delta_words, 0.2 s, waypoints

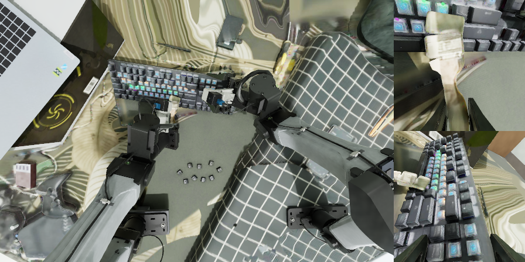R 42 522 128, -82 41 41, 21 -45 87, 75. L -72 551 3, 33 85 42, 94 -27 -18, 26. Camera 605, 1 100 -3, 100 -1 0

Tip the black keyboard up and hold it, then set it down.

R tipaway 0 close 13 L right 7 up 15 away 4 cw 2 tipright 1 close 26
